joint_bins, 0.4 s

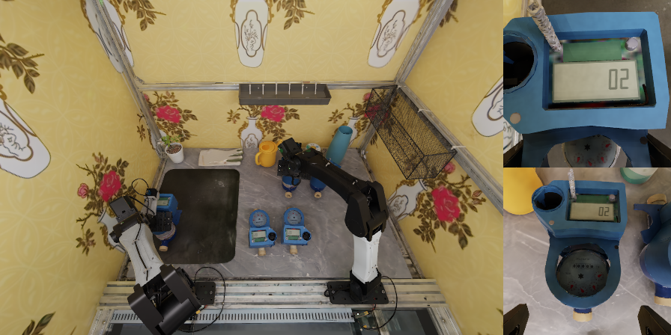R joints 30 115 102 -52 19 36, 448 -116 155, 51 -10 -86, -18 -98 1, 87. L joints 41 60 44 -44 21 36, 233 430 148, 59 5 -81, 0 -100 -6, 86. Camera -138 65 883, 65 1 -76, 0 -100 -1

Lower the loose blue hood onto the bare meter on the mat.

128 128 128 128 128 128 255 127 126 119 137 128 128 206
